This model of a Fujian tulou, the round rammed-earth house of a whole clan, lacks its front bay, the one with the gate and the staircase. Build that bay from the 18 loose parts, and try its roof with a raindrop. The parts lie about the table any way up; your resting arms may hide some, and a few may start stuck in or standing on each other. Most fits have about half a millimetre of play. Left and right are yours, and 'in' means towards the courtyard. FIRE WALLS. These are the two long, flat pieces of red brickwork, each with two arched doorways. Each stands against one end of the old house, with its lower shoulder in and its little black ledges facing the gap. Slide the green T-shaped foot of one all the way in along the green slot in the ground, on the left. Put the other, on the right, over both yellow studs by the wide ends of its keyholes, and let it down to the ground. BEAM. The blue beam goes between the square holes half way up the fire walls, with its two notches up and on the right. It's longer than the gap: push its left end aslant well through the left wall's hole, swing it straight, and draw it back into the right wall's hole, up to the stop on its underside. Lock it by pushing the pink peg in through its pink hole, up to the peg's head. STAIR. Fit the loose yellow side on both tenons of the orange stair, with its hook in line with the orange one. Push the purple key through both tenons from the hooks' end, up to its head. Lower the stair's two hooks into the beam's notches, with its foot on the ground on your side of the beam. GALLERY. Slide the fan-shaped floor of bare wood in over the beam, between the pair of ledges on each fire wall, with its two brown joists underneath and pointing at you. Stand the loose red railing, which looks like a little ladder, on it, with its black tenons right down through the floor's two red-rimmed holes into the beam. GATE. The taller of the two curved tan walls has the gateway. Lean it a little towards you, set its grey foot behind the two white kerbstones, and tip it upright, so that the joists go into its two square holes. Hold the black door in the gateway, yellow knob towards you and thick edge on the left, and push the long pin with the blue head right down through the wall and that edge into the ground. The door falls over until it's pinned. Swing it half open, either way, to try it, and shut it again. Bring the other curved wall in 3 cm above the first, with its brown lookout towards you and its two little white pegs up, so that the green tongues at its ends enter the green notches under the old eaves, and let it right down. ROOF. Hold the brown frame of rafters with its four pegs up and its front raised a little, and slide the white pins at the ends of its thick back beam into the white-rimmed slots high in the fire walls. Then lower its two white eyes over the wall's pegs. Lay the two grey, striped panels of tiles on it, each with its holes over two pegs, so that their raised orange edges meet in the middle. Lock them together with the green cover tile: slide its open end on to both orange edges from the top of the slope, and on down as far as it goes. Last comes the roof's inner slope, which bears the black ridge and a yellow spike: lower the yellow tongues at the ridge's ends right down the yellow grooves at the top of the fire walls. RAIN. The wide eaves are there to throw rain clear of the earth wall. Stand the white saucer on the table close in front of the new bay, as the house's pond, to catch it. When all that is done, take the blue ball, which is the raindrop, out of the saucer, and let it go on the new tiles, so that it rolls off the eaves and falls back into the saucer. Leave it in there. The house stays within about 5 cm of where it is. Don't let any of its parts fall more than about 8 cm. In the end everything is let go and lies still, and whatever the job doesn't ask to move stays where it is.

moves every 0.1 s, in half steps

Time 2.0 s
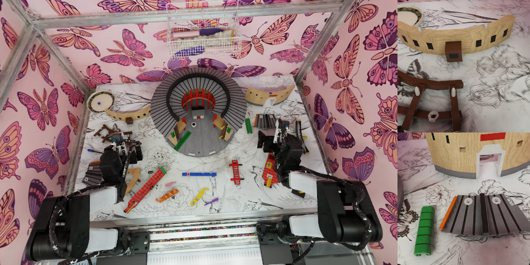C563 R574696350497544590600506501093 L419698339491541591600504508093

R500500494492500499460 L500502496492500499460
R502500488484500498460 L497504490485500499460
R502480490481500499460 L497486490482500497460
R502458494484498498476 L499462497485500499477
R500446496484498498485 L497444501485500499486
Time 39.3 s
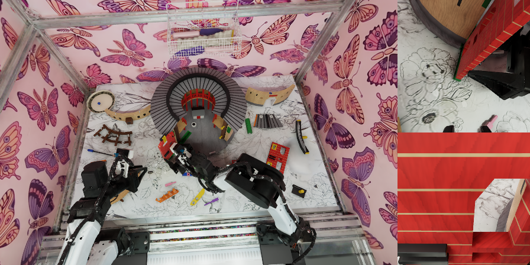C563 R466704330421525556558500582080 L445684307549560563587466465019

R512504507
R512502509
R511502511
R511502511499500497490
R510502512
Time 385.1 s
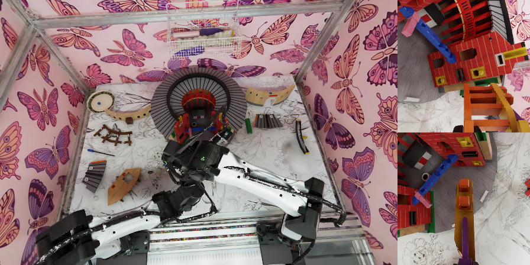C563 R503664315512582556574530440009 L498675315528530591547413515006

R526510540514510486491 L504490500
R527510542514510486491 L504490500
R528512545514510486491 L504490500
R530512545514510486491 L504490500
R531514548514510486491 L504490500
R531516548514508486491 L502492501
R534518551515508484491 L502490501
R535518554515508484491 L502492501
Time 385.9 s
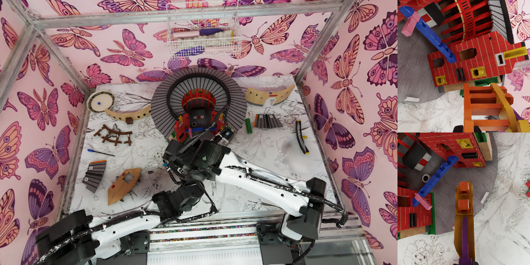C563 R504664316512582557574531440009 L499675315528530591547413515006

R535518554513508483491 L502492501
R535518554513508483491 L502492501
R540518553514510480491 L502492501
R545520555515512478491 L503492499
R547520558515512476491 L504492500
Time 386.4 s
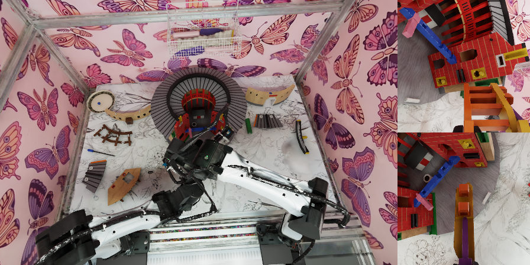C563 R504664316510582557574532441009 L498675316527530591547413515006

R548520559516512474491 L503492499
R548520559516514474491 L504492500
R548520559515514476491 L503492499
R548518559515514476491 L503492499
R548520559515514476491 L503492499
R544518555515512476491 L503492499
R539518551515512478491 L503492499
R535518549514510480491 L503492499
R534516547514510480491 L502492501
R532516546513510482491 L502492501
R532518546513510482491 L503494499
R532518546513510482491 L502494501
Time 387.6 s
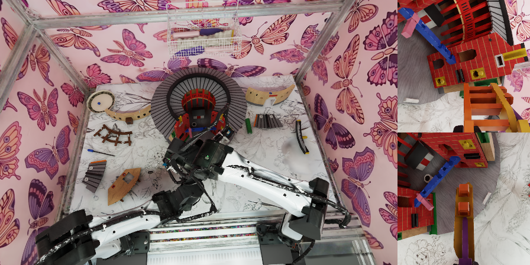C563 R504664316510582557574532441009 L498675316527530591547413515006

R532518546513510482491 L502494501
R532520546513510482491 L502496501
R532522546512510479491
R530520545511510481491
R532520546511510481491
R532520546511510481491
R532520546511510481491
R530520545511510481491
R530520545511510481491
R532520546511510481491
R532520546511510481491
R500500500500500500491
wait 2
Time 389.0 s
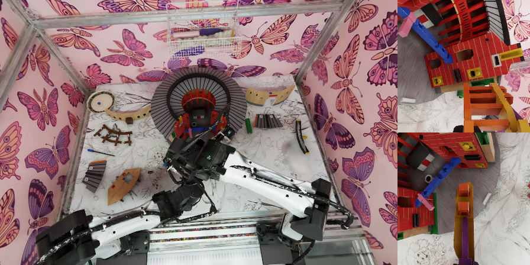C563 R505663316509582557574533441009 L499674316528529592545412514006

R503504510
R500510511 L496506500
R498510510 L496506500
R498510510 L496506500
R499508508 L496506500
R498508506 L496506500
R496508505 L496506500
R498506506 L496504500
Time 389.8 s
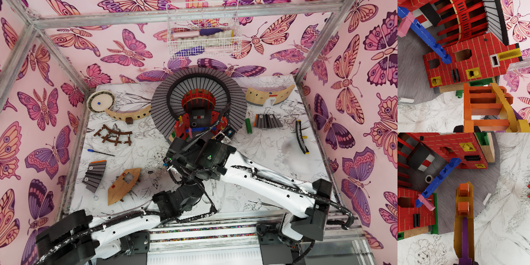C563 R505663316509582557574533441009 L499674316528529592545412514006

R498506506501502496491 L498504499
R500504504502502494491 L498504499
R500504504502502494491 L498504499
R501502503502502494491
R503500503502502494491
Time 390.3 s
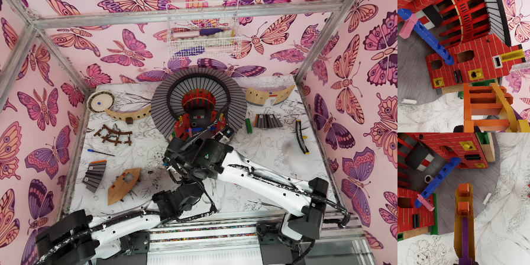C563 R504663317511582556574532440009 L498674316527529592546412514006

R504498501504502495491
R504498501504502495491
hold
hold
R502498501501502496491
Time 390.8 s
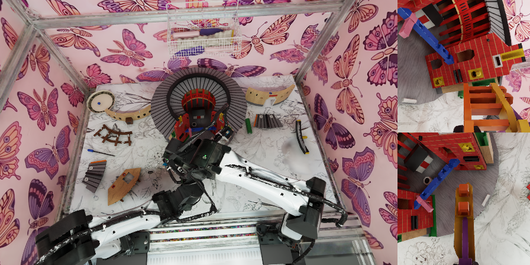C563 R504663317512581557574531440009 L499674316528530591546412514006

R502496501
R502496501
R502496501501502496491
R501496503
R501496503
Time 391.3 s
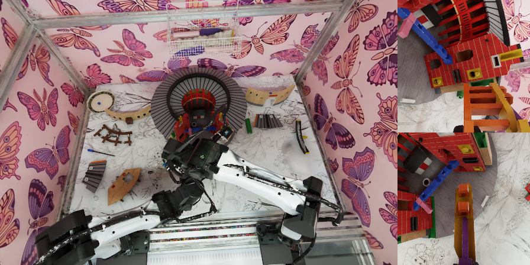C563 R504663317514581557574530440009 L499674316528529592546412514006

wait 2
R499496502503502499491
hold
L499504497
L499506497
L499506497
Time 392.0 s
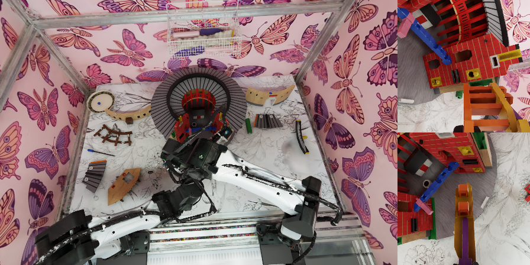C563 R504663317515580558574530439009 L499673316528529592545412514006

L499506497
L499504497
L499504497
L498506499
L498504499
L498504499
L498504499
L498504499
L498504499
L498504499
L498504499
L498504499
L498504499
L498504499
L498504499
L498504499
L498504499
L498504499
L498504499
R501500503 L500504500
R499500504 L500504500
R499498502 L500504500
R498496499 L500504500
R498492499 L501504498
R500490500 L501504498
R500490500
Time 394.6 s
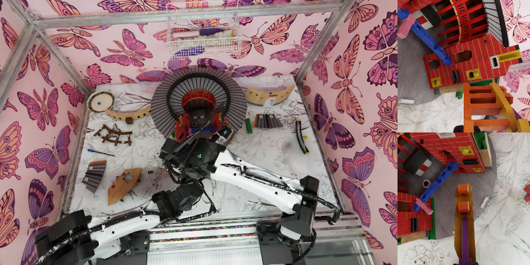C563 R504663317516580557574529439009 L499673316528529592545412514006

R500492500 L501504498
R500492500 L500506500
R500494500 L500506500
R502494501 L500506500
R502494501 L500504500
R502494501 L500506500
R500494500 L500506500
R500494500 L500504500
R500494500 L500504500
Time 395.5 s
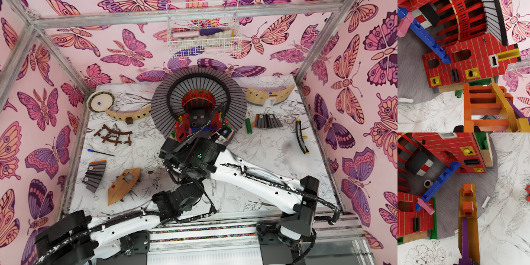C563 R503662317516580558574529439009 L499673316528528592545412514006

R503496499 L497506501
R503496499 L497506501
L497506501
L497506501
L497506501
L497506501
L497506501
L497506501
L497504501
L497504501
L497506501
L497504501
L497504501
L497504501
L497504501
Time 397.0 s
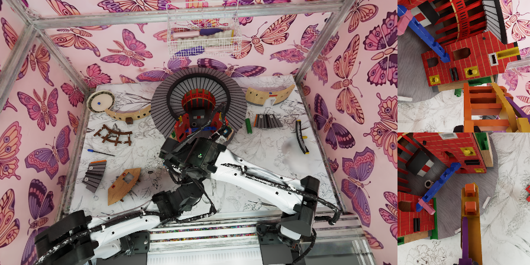C563 R503662317515580558574530439009 L499673315529529591545412513006

L498504499
L498504499
L498504499
L497504501
R503502499 L497504501
R505502498501500496491 L497504501
R507502498 L497504501
R508504496 L497504501
R508502496
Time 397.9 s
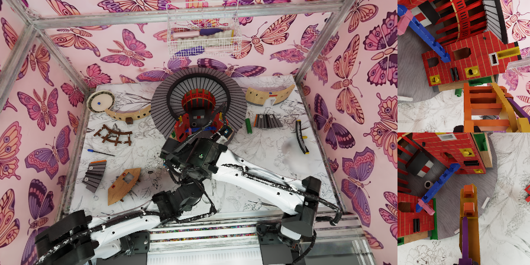C563 R504662317515580558573530439009 L499673315529529591545412513006

R508502496500500496491
R505500498
R505502498
R504502500
hold
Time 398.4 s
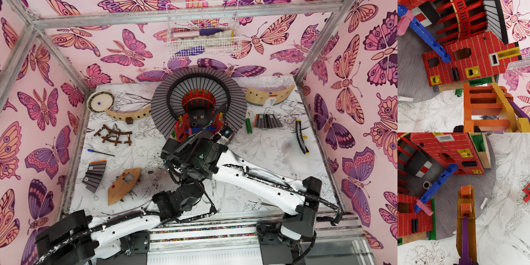C563 R505662316516580558574529439009 L499673315529529591545412514006

hold
hold
hold
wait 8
R499506502
R499506502
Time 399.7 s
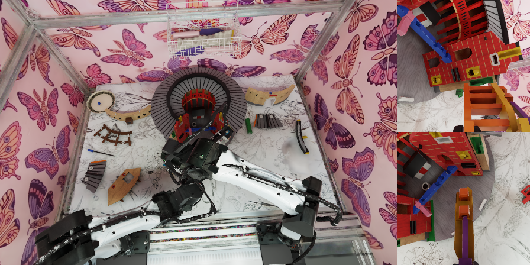C563 R505662316517580558574528439009 L499674315529529591545412514006

R497508501503500499491
R497504503
R495502502
R495498502
R495498502
R495498502
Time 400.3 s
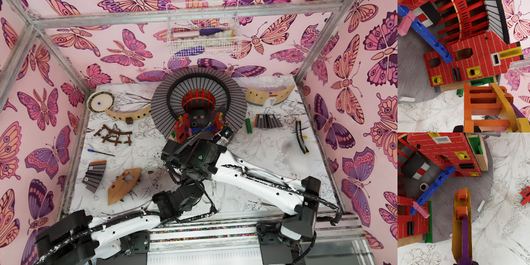C563 R505663317518579558574528439009 L499674315528529591546412514006

R495498502
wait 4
R498502499
R498504499501500498491
R498506499
R498506499
